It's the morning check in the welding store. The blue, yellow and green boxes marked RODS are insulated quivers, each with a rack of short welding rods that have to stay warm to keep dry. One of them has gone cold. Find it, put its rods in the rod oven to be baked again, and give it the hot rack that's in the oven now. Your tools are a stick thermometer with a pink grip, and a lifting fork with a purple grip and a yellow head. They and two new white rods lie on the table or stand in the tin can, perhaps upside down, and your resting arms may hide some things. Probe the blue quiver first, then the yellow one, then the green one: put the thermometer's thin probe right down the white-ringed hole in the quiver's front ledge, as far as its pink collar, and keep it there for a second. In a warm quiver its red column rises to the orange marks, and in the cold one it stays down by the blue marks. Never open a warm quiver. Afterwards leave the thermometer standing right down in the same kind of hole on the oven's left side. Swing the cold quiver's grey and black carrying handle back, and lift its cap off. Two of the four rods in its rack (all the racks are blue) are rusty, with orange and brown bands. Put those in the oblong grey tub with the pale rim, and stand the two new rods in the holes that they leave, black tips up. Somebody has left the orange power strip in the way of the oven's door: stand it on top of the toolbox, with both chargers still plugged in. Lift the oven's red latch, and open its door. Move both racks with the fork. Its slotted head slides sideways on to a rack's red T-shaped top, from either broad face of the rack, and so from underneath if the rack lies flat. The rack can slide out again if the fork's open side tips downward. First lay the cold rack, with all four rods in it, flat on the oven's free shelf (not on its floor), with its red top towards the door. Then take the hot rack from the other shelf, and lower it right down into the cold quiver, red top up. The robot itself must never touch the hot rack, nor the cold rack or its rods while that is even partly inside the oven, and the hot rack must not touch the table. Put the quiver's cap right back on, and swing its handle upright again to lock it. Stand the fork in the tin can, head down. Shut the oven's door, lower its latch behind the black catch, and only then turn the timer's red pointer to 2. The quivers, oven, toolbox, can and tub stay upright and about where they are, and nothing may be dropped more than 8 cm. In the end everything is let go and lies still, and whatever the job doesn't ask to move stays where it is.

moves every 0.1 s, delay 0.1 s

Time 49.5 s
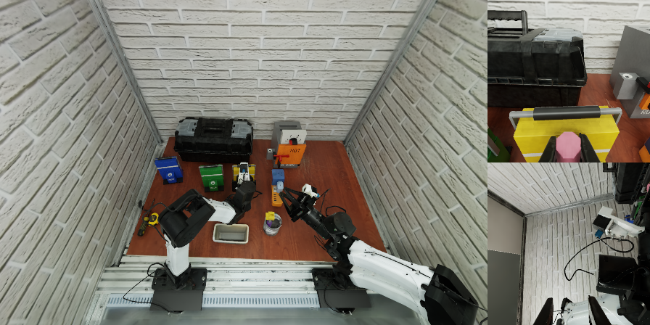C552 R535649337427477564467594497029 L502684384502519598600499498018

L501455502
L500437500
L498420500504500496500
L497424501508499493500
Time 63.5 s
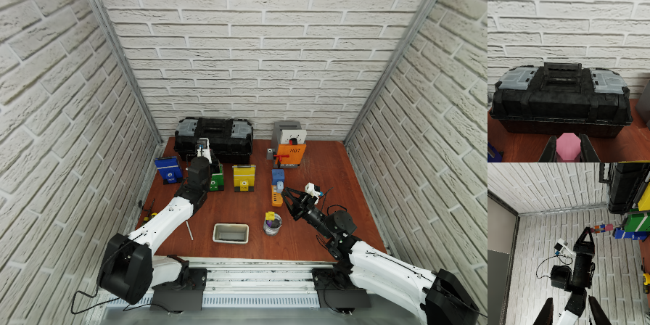C552 R537651338427482566478598503029 L467648386503517599600498497018

R501500504511500484500 L541493508493519505490
R501500504511500484500 L545503514492520505490
R501500504511501484500 L546509516492520505490
R500501503511500485500 L548512517493521505490
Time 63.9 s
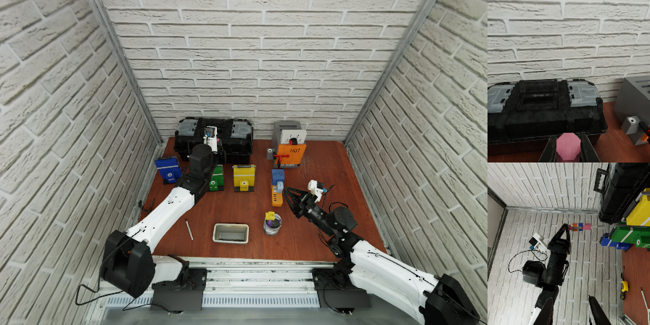C552 R538653340426487566494599512029 L477639390519517597598499481018

R501501503511500484500 L548510517495521504490
R502500505511501485500 L548509518496521503490
R502499505511501485500 L549511519497521503490
R502500505511500485500 L549513519497521503490
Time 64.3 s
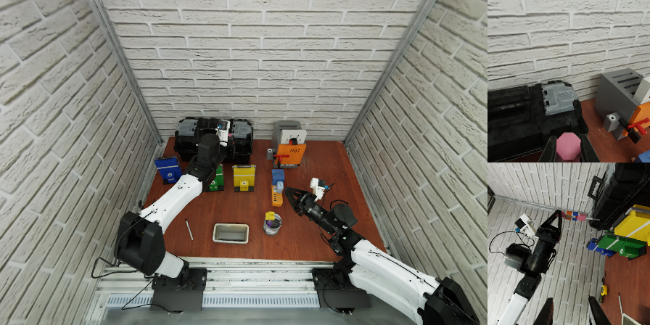C552 R540656342426493567509597521029 L489640397535520591593500464018

R503501506511501484500 L550514519497521503490
R501499504509500489500 L537511511498516503490
R501499504509500489500 L537512511498516502490
R502501505509500488500 L538513512498516502490
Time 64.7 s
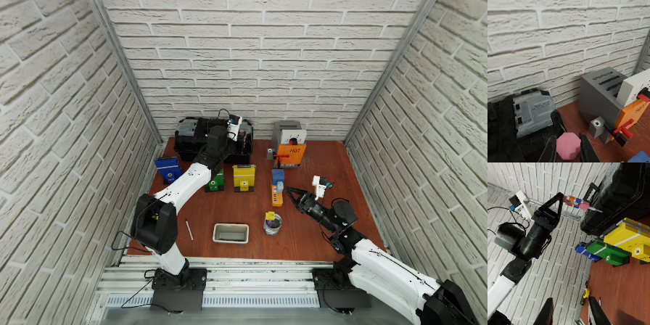C552 R541657344427496568522593529029 L501642404549522584586501449018

R504502508509501486500 L545515519498518502490
R502499505507500489500 L536517512497515503490
R502499506508500489500 L536520511496515503490
R503501506509500488500 L537520512496516503490
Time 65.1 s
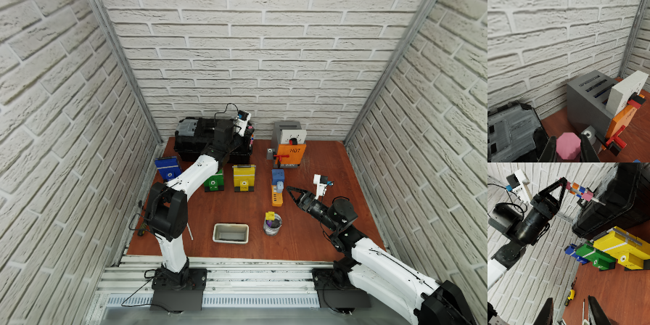C552 R543659346428501569535587535029 L511644411561522576578501438018

R504502509510501486500 L544519518498518503490
R502500506508500490500 L534521510497514503490
R502499506508500489500 L535526508496515503490
R504500508509500488500 L537527510495516503490
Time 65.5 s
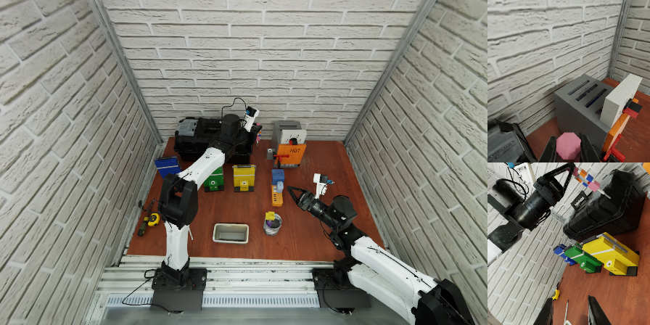C552 R545662348429504571544580540029 L519645417569521569571502429018

R506502510510501487500 L543524517497518503490
R507504512511501485500 L545531517496517503490
R507505513512501483500 L545538513494515504490
R506503511511500485500 L538538507493512504490
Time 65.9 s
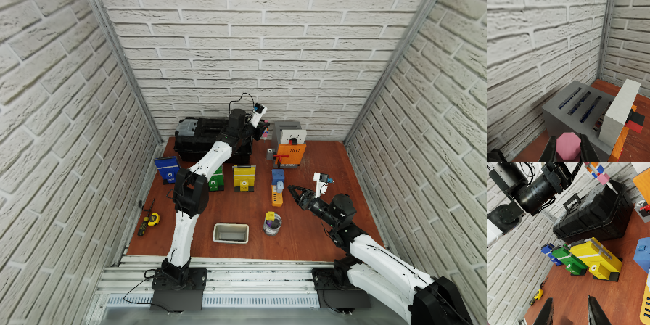C552 R547665351432508573556571544029 L530647425578519560561503421018

R508504513513500484500 L526533500493509504490
R510504516514501482500 L515526495494506504490
R513507520516501480500 L508519494495504503490
R514507522518501479500 L506515496497503502490
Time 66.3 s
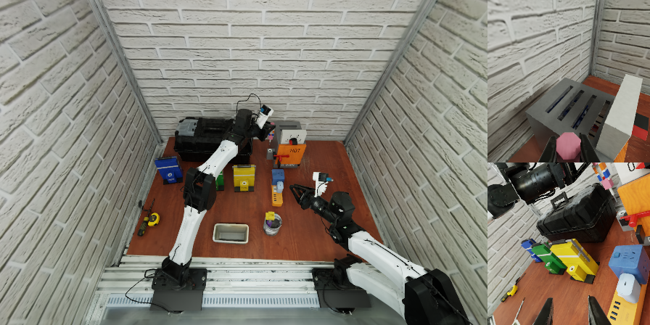C552 R552671355436514575568556547029 L536652427581522554555502417018

R516507524519501478500 L506515496497503502490
R516507525520501478500 L506515496497502502490
R518508527520500479500 L506515497497502502490
R517507526519500481500 L505513498497501502490
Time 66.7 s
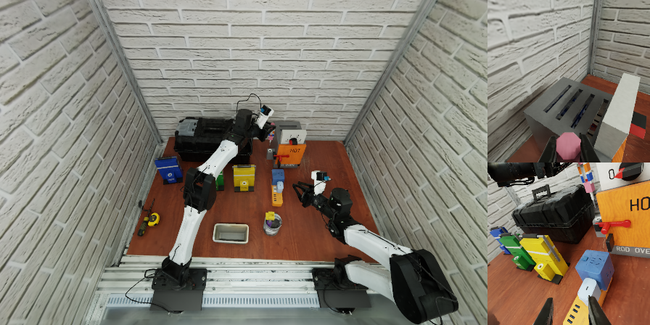C552 R558678363442520579580534550029 L536652427582523553554502416018

R513503522518499484500 L504512499497501502490
R509497518517498487500 L502507499
R507494516515498490500
R507494515513498492500 L499494500
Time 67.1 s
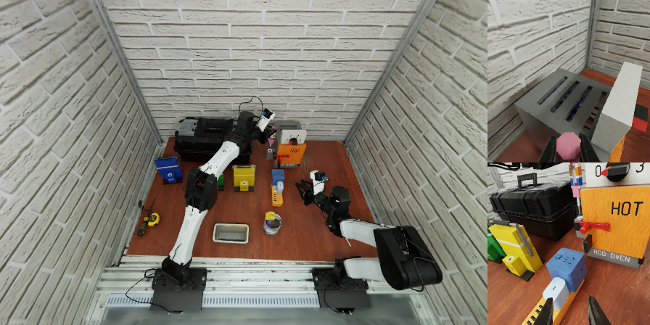C552 R564685369447521582585515551029 L538657426582527551553499415018

R505493514511498494500 L499492500
R504492512509498496500 L499493500
R502492510508498496500 L499493500
R502494509507498497500 L499494500
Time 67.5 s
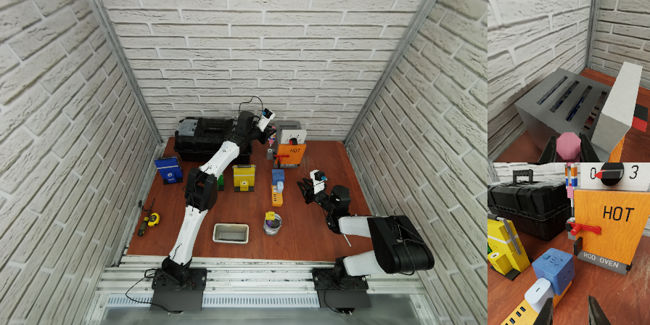C552 R566686372448519583585505552029 L538657426582527551553499415018

R502496509506498497500 L499495500
R503498510505499497500 L500495500
R502496508505499498500 L499495500
R500494506504499499500 L499496500
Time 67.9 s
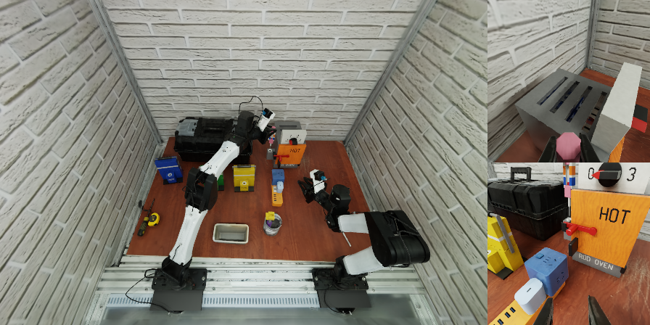C552 R568687374449519584585500552029 L538657426582526551553500415018

R499493504504498500500 L499497500
R499493504503498501500 L500497500
R499494504503498501500 L500497500
R499495504 L500497500
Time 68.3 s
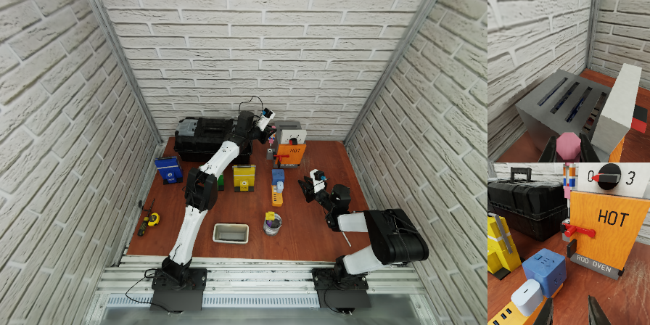C552 R568687375449517584585498552029 L538657426582526551553500415018

R499496503 L500497500
R499497501 L500497500
L500497500
L500498500
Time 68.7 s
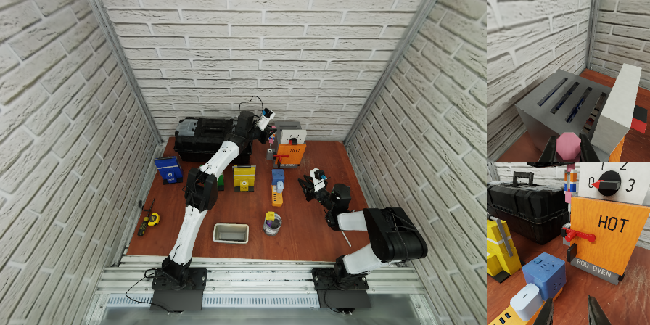C552 R568686375447515584584497553029 L538656426582526551553500415018

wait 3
L500503499
L501508498500501499490
L501508498
L501508497
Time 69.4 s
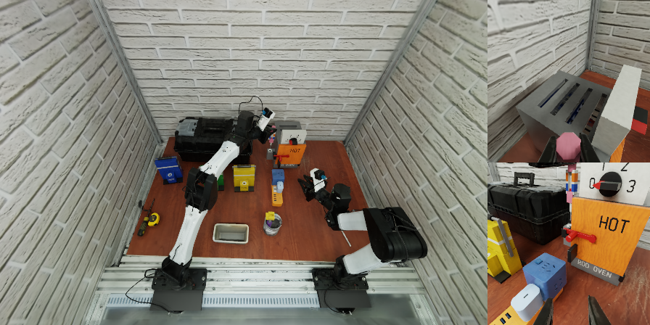C552 R568685375447515584584497554029 L538657426582526551553500415018

L501502497
L501500497
L500500497
L500501497
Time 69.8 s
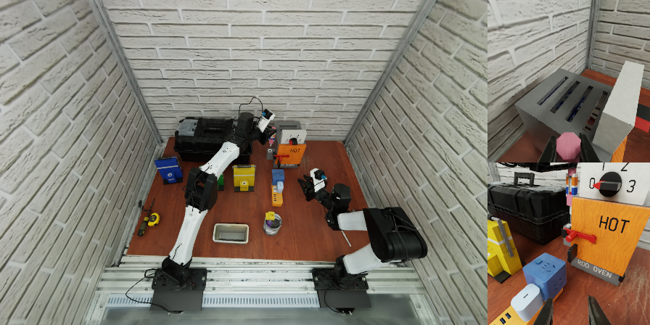C552 R568685375447515584584497554029 L538658426582525551553500415018

L500500497
L500498497
L500499498
L500502499
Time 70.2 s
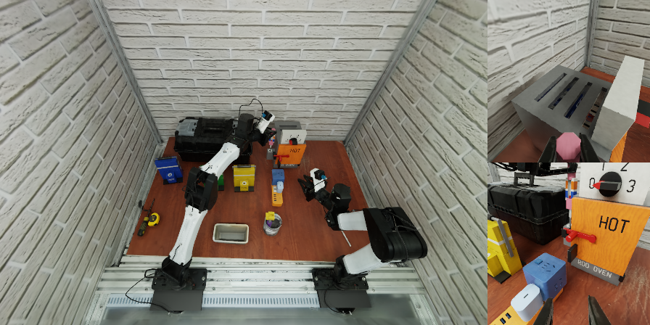C552 R568685375447515584584498554029 L538660426582526551552500415018

L500506500
L500506500
L500507501
L500506501
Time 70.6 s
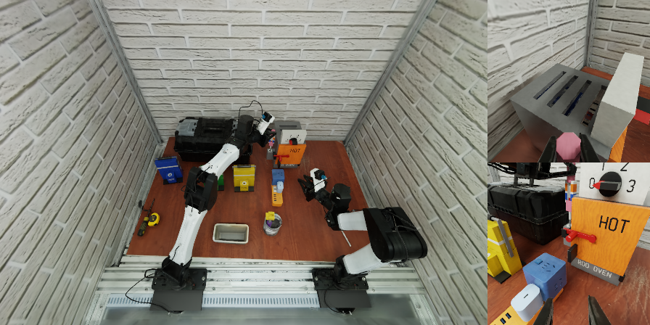C552 R568685375447515584584498554029 L538661426582526550552500415018

L500507501
L500510501
L500507501
L500503501
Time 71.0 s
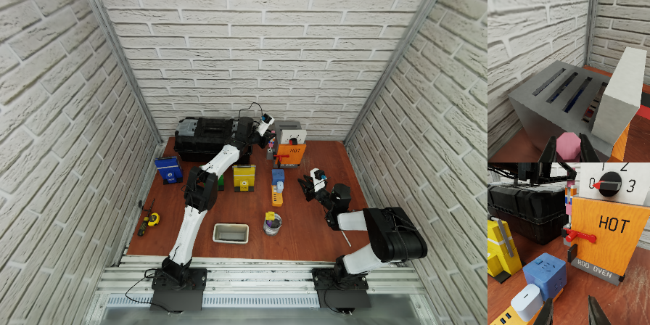C552 R568685375447515584584498554029 L538664425582526550552500415018

hold
hold
L500502500
L500503500
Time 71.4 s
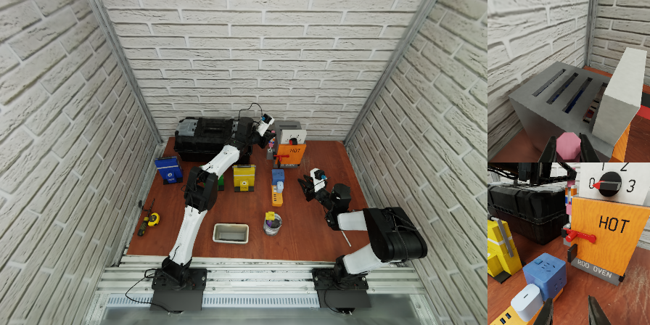C552 R568685375447515584584498554029 L538663426583525551552500415018

L500503500
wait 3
L500505500
L500508500
L500507500
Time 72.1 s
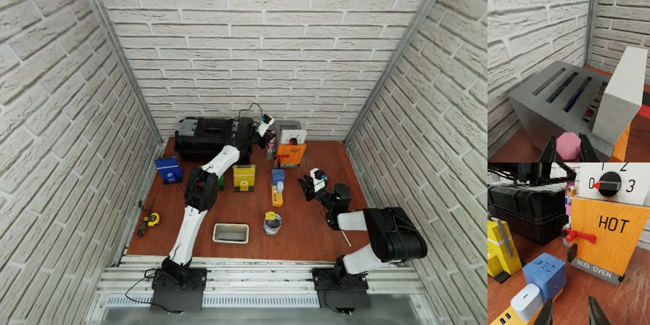C552 R568685375447515584584498554029 L538664426583525551552500415018

L500503500
hold
hold
hold
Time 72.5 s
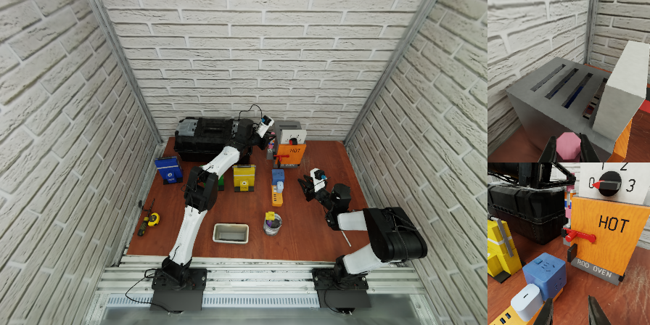C552 R568686375447515584584498554029 L538666425583526550552499415018

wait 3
L500506501
L501511501
L501514500
L500514501
